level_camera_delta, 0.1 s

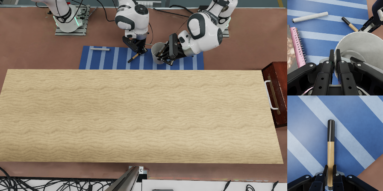R -38 1016 657, -8 99 -8, -69 0 72, 12. L 91 887 536, -71 69 10, 1 -14 99, 7. Camera 1034, -1 95 32, 100 1 0

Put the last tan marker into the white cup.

R499499500501499500488 L500500500500500500494
